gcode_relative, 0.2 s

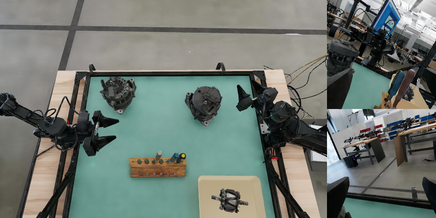R 186 -318 209, 90 44 2, 43 -86 -26, 80. L -23 207 253, 10 -99 10, -89 -4 45, 80. Camera -296 17 1026, 42 1 -91, 0 -100 -1

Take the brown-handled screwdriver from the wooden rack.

T2 G91 G1 X-17.8 Y-22.1 Z-3.0 A2.8 B-6.0 C-3.9 S79.8
